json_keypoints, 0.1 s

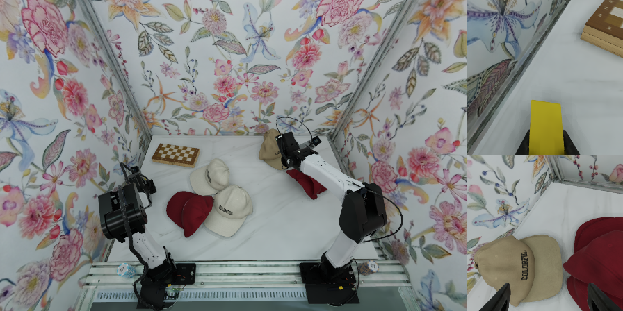R 444 -240 208, 68 -48 -56, -73 -55 -40, 69. L 383 497 37, 72 34 -60, 42 -91 0, 23. Camera -131 59 877, 64 -1 -77, -1 -100 0
{"right": {"points": [363.2, -182.3, 275.0, 476.9, -215.5, 226.2, 411.7, -265.1, 190.1]}, "left": {"points": [296.4, 456.9, 109.4, 392.3, 477.8, 37.1, 374.2, 516.7, 37.1]}}

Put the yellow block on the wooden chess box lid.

{"right": {"points": [363.2, -182.3, 274.9, 477.0, -215.3, 226.2, 411.6, -265.1, 190.0]}, "left": {"points": [306.3, 449.6, 141.2, 397.6, 480.5, 69.0, 389.2, 498.6, 69.0]}}
